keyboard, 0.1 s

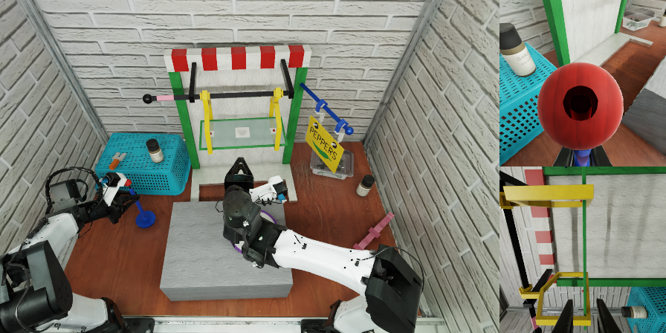R -19 551 443, 3 -1 100, 0 100 1, 22. L -360 741 467, 63 42 65, 71 1 -70, 12. Camera 903, 1 78 62, 100 -1 0

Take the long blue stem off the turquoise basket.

L> s1 x12
